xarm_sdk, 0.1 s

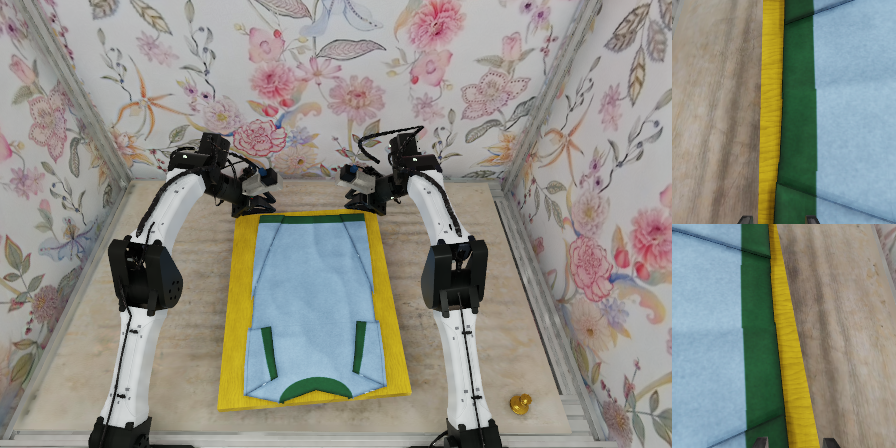R 548 -98 148, 21 75 -62, 97 -8 23, 24. L 538 97 143, 18 -73 -66, -98 -7 -19, 23. Camera -133 -64 877, 64 0 -77, 0 -100 0
right.set_servo_cartesian([548.2, -98.3, 148.3, 159.5, -48.4, 100.9])
right.set_gripper_position(220)
left.set_servo_cartesian([538.5, 97.3, 142.8, -163.7, -46.3, -97.8])
left.set_gripper_position(213)

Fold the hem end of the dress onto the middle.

right.set_servo_cartesian([548.9, -91.5, 140.1, 159.8, -48.2, 100.6])
right.set_gripper_position(209)
left.set_servo_cartesian([540.0, 88.9, 138.9, -162.3, -46.3, -98.8])
left.set_gripper_position(209)
